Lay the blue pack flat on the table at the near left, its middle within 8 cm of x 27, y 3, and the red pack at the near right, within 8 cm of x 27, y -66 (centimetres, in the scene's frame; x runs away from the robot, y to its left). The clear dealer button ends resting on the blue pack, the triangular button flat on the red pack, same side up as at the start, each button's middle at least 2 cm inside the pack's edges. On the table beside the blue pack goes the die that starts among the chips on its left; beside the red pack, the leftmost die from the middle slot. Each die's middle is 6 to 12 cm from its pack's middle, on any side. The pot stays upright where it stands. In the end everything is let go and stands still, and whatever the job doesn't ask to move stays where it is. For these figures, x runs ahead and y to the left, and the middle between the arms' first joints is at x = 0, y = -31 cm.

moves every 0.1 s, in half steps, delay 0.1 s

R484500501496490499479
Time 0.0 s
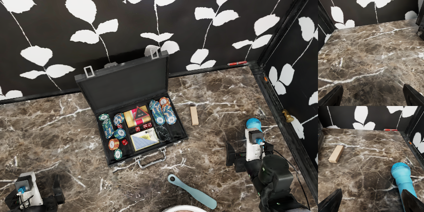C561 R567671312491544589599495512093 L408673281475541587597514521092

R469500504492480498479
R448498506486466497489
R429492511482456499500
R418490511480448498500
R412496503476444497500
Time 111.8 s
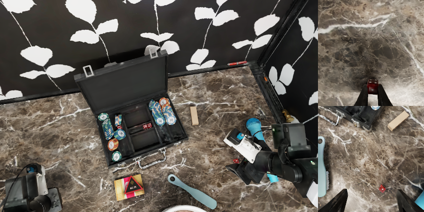C561 R556665296458585533563501578080 L413688271487592536595501532023

R419498498497472495506 L497486495502500498522
R412496501497468493500 L496478497
R418498502497470493500 L496472497
R420500501498470491500 L494450499
R419500498498470491500 L491426502508498500500
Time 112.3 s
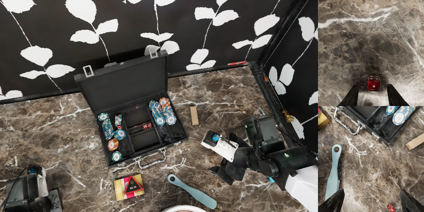C561 R538665296454586522545502589086 L414689269488594532595501531045

R419500498498470491500 L491406506512498500500
R417502496498468491500 L483394505516498501500
R418504494498468491500 L476394495516496501500
R418506490498468491500 L472396486514496503500
R420508484498468491500 L474408487514498503500
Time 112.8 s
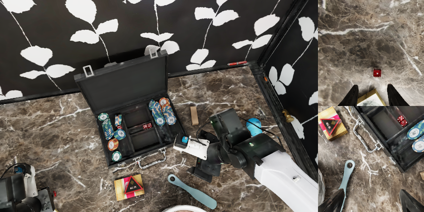C561 R520665296453587511525501597086 L410675268486592537594500534045

R420512480498468489500 L480418490514498503500
R419514478498468489500 L482428490514500503500
R420518472498470489500 L487442495512500502500
R423520469498470489500 L492452500510500502500
R425522465498470489500 L495460505510502502500
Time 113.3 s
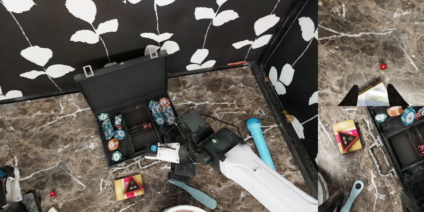C561 R502666292454589501504501600086 L408668266485591539593501536045

R425522465500470490500 L495462507510502502500
R428524463500470488500 L495464507512502502500
R428526462500472488500 L494464509512500500500
R436532463498476489500 L494464509512500500500
R447536467498482489500 L494464509512500500500
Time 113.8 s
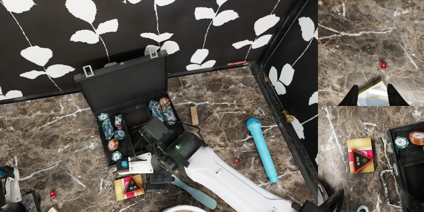C561 R485670285458590493485500599086 L408668265485591538594501535045

R460538474498488491500 L494462511512500502500
R469532482500490492500 L494462511512500502500
R480522488501494494500 L494462511514500503500
R483520493501496496500 L494464511514500503500
R485520493 L494464509512500502500
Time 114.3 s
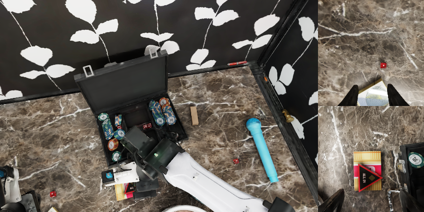C561 R479674281461591490479502598086 L408667265485591538594500535045

R483524495 L494464509512500502500
R480524496 L494464509512500502500
R478522496 L494464509512500502500
R478520498 L494464511512500502500
R478518498 L494468509512500502500
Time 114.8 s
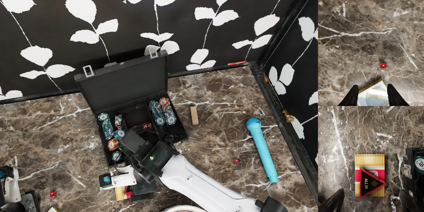C561 R477677279462592489477502597086 L407666266485591539594500535045

R482516500 L497476507510500502500
R487512502 L499486504
R491510504 L499490504
R491508504 L499490504
R493508503 L499490504
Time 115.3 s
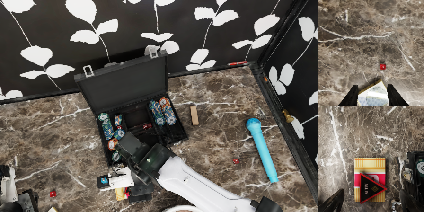C561 R475678279462592489477502597086 L407664266484590541594500535045

R493508503 L499490504
R493508503 L499490504
R493508503 L499492504
R493508503 L499494504
R493508503
R493508503
R493508503
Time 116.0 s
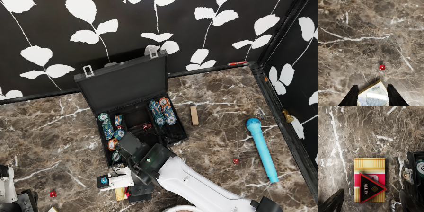C561 R475678279462592489478502597086 L407663266484589543594500535045

R494508501
R496506499
hold
hold
hold
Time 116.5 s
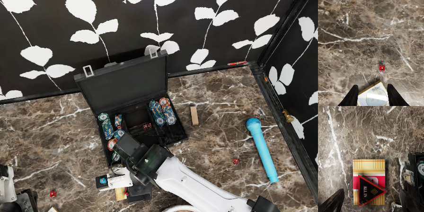C561 R474679279462592490478502598086 L407663267484589543594499535045

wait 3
R501512496500496500500
R500524492
R500526492
R502534488498494498500
R503536486499494496500
R505536487499494496500
R507530487499496496500
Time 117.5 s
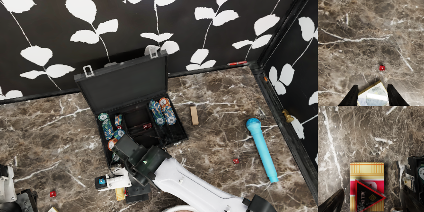C561 R473682279461592490477501597086 L407663267484589543594499535045

R506528489
R506530491
R506534491
R506534489
R508528489
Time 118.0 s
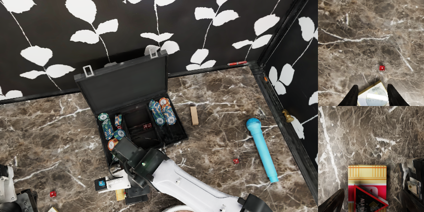C561 R472685279461592491476500597086 L407663267484589543594499535045

R508520489
R510516492
R510516490
R510516490
R512516490
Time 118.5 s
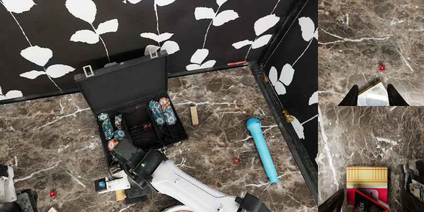C561 R472686279461592491476500597086 L407663267484589543594499535045

R512516490
R512516490497498495500
R512516490497498495500
R512516490
R512516490
R512516490497498495500
R510514490
R507510493
R505506495
R505506495
R503506494
R503506494
R503504496
R503504496
R503504496
R503504496
R503504496
R503504496
R503504496
R503504496498498500466
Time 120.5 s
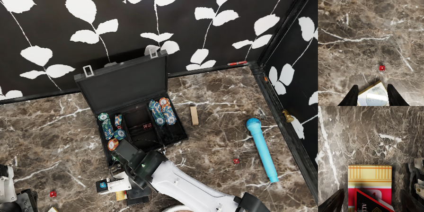C561 R473688278463592490476501597086 L407663267484589543594499535045

R503502496498498500466
R502500498500498500482
R502500498500500500491
R502500498500500500491
R502500498500500500491
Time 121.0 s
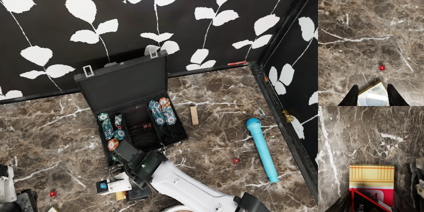C561 R473688278463592489476501597062 L407663267484589543594499535045

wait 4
R502472500
R504442503
R513410507
R517378516
R537378530503504507490
R560386536504508509490
R577400544504510509490
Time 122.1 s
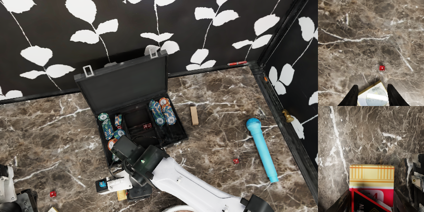C561 R478679279466593488476504597062 L407663267484589543594499535045

R586422539504510509490
R585440533502508509490
R584450529502508509490
R557450523502504511490
R555446523504506513490
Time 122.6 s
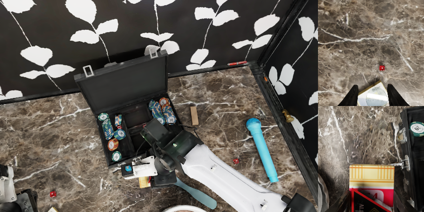C561 R496675286467594490484504599062 L407663267484589543594499535045

R559444520506506513490
R574446516504506513490
R555446521506506513490
R556448517508506514490
R562454506506506513490
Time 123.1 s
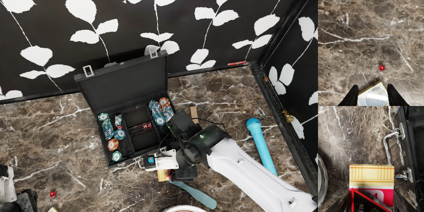C561 R510673290466594493489504599062 L407663267484589543594499535045

R575456500504506513490
R557452509508506514490
R558454507508506514490
R560460497508506512490
R571464489506506511490
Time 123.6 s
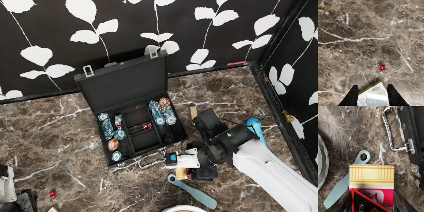C561 R524673289466594493494505600062 L407663267484589543594499535045

R556462497508506512490
R556462497508506512490
R559466491508506512490
R570468485508506512490
R556466493508506512490
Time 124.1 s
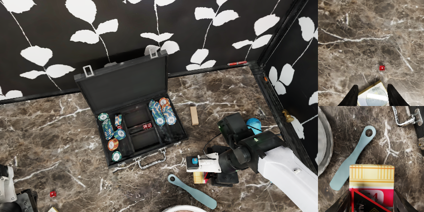C561 R540673286465594495500505600062 L407663267484589543594499535045

R554466492508504512490
R560470487506504511490
R572474477504506509490
R558472483504506509490
R552484482504504509490
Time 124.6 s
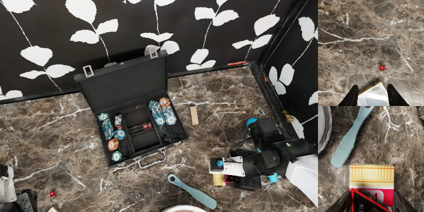C561 R555672284464593499507503600062 L407663267484589543594499535045

R555496480504502509490
R566508476504504509490
R549498487507504507490
R531504496511500508490
R518510503513498509490
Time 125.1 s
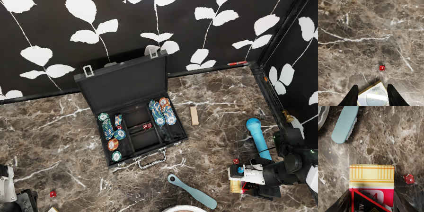C561 R566678280464593498510506599062 L407663267484589543594499535045

R514518503511498508490
R515518505511500508490
R510514510509500508490
R506508509507500507490
R502504509505502507490
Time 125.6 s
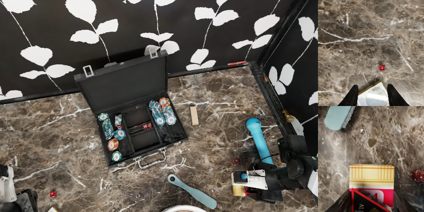C561 R570684278463593500509503600062 L407663267484589543594499535045

R498502508505502507490
R499504506505502507490
R499506506503502507490
R499506506503502507490
R501504506503504507490
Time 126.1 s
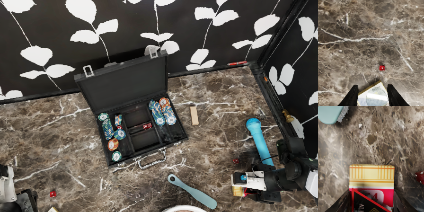C561 R570687279463593501508502600062 L407663267484589543594499535045

R499498506503504507490
R499496506503504507490
R499496506501502504490
R501496504
R501496504
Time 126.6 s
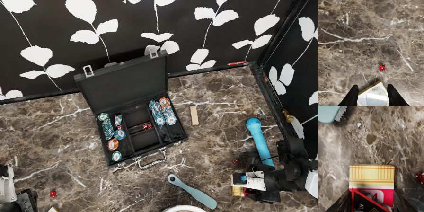C561 R570688279462592501508502600062 L407663267484589543594499535045

R501496504
R501496504
R499496504
R501496504
R501496504
R499496504
R499496504
R501496504
R501496504
R499496504
R499496504
R501494504501504504525
R501494504501504504525
R499488504501502504517
R498482502
R500456502
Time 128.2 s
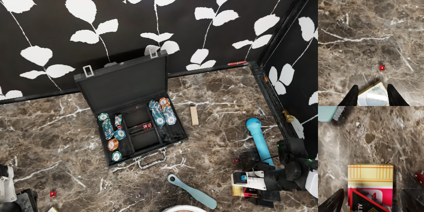C561 R570688279462592502508501600086 L407663267484589543594499535045

R500432500
R517396505
R533372508
R542378502
R537396489495500505500
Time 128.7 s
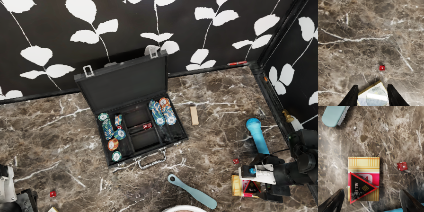C561 R576674284462592506510498599086 L407663267484589543594499535045

R517434475491498506500
R503458474493498505500
R494474476493498505500
R495476483
R496476489
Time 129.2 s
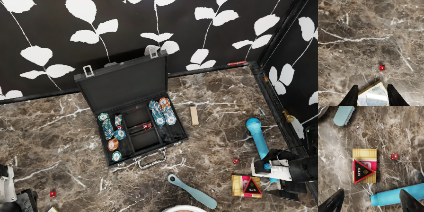C561 R578668282461592502508501600086 L407663267484589543594499535045

R497478493
R497476495
R497478495
R497478495
R497478495
R497478495
R497478495
R498478498
